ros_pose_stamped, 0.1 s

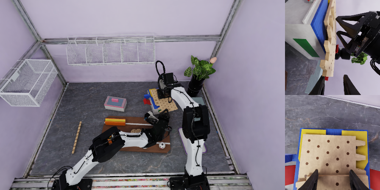R 528 -205 105, 54 15 -83, 25 -97 -1, 52. L 379 -214 103, 92 -37 -14, 13 -6 99, 30. Camera -118 -63 881, 64 -1 -77, -2 -100 -1
right_pose: {position: {x: 0.5276, y: -0.2050, z: 0.1047}, orientation: {x: -0.948, y: -0.120, z: -0.291, w: 0.040}}
right_gripper: {position: 0.0518}
left_pose: {position: {x: 0.3786, y: -0.2140, z: 0.1033}, orientation: {x: 0.627, y: 0.421, z: 0.371, w: 0.540}}
left_gripper: {position: 0.0304}

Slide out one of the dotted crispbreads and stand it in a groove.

right_gripper: {position: 0.0509}
left_pose: {position: {x: 0.3894, y: -0.2209, z: 0.0946}, orientation: {x: 0.639, y: 0.414, z: 0.369, w: 0.533}}
left_gripper: {position: 0.0300}
